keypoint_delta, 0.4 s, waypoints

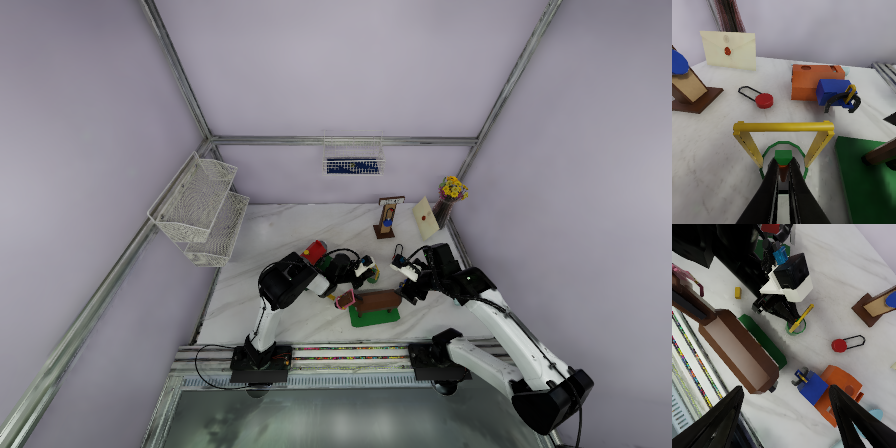R 238 702 326, -42 83 37, 54 -11 84, 85. L 155 835 424, 89 36 28, 30 0 -95, 11. Camera 892, 1 77 63, 100 -1 0

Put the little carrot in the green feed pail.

R500500500498501496503500504 L502500499503502488493501516
